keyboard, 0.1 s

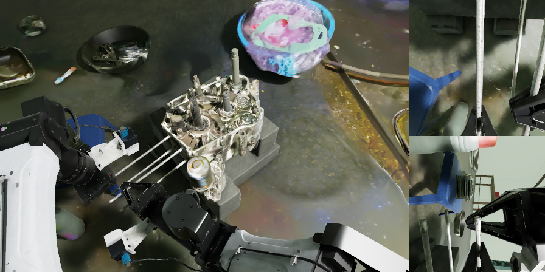R -204 514 249, -82 6 57, -8 -100 0, 5. L -247 522 269, 15 96 23, 63 9 -77, 5. Camera 738, -6 81 59, 100 8 0

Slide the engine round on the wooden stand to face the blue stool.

R> r1 s1 z29 L> x5
